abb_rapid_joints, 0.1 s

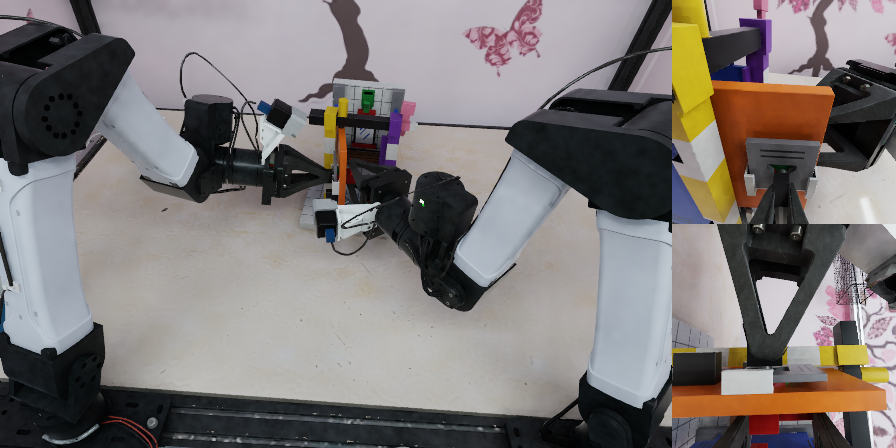R joints 44 112 31 82 9 -90, 346 -8 137, 82 57 1, -1 -1 100, 40. L joints -15 110 47 44 67 15, 352 46 129, 11 -98 -14, -99 -12 5, 10. Camera -193 5 543, 72 2 -69, 5 -100 3
T_ROB_R: MoveAbsJ [43.8,111.9,30.6,82.0,9.3,-89.7], vmax, fine, tool0;
T_ROB_R: g_MoveTo 40.2;
T_ROB_L: MoveAbsJ [-15.0,110.1,47.2,43.5,67.1,14.6], vmax, fine, tool0;
T_ROB_L: g_MoveTo 9.6;

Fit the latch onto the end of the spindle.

T_ROB_R: MoveAbsJ [44.6,114.0,31.4,84.9,7.2,-88.6], vmax, fine, tool0;
T_ROB_R: g_MoveTo 35.2;
T_ROB_L: MoveAbsJ [-15.3,110.2,47.5,42.7,67.1,14.6], vmax, fine, tool0;
T_ROB_L: g_MoveTo 0.0;
